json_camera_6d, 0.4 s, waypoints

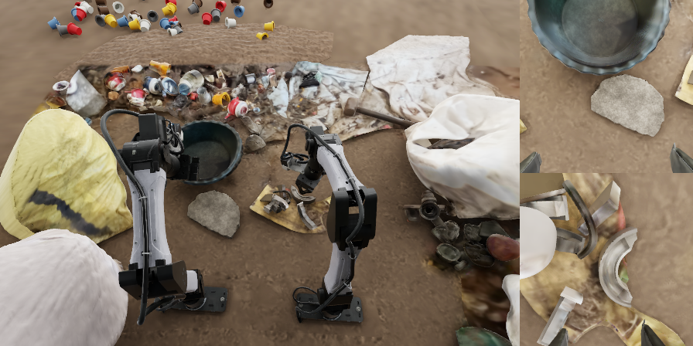R 161 47 995, -12 52 85, 54 -68 49, 48. L -229 -7 803, 3 11 99, 100 4 -3, 92. Camera 964, 0 -57 -82
{"right": {"position": [0.161, 0.047, 0.995], "rotation": [-0.836, -0.513, 0.196, 0.536, -0.684, 0.495], "gripper": 0.048}, "left": {"position": [-0.229, -0.007, 0.803], "rotation": [0.048, -0.993, 0.107, 0.998, 0.045, -0.034], "gripper": 0.092}}

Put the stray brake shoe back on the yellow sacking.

{"right": {"position": [0.149, 0.061, 1.037], "rotation": [-0.819, -0.470, 0.330, 0.574, -0.660, 0.484], "gripper": 0.047}, "left": {"position": [-0.229, -0.007, 0.802], "rotation": [0.048, -0.993, 0.106, 0.998, 0.045, -0.034], "gripper": 0.092}}
